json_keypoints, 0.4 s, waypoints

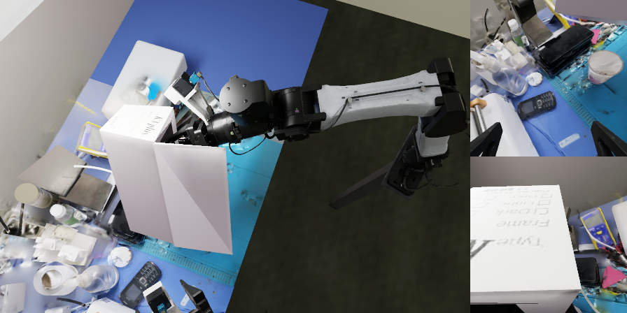R 486 77 286, 70 64 -32, 35 -69 -63, 21. L 339 326 177, 77 -19 -60, -38 -90 -20, 94. Camera 265 181 867, 17 -25 -95, -83 -56 0
{"right": {"points": [402.1, -0.1, 324.0, 478.3, 91.4, 298.7, 492.9, 62.6, 272.7]}, "left": {"points": [245.7, 349.0, 250.0, 317.1, 274.9, 166.1, 360.0, 377.7, 188.8]}}

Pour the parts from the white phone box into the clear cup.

{"right": {"points": [409.6, 4.9, 321.8, 487.7, 94.3, 301.4, 496.2, 81.6, 288.5]}, "left": {"points": [245.3, 349.0, 249.5, 317.0, 274.6, 165.9, 359.9, 378.1, 188.9]}}
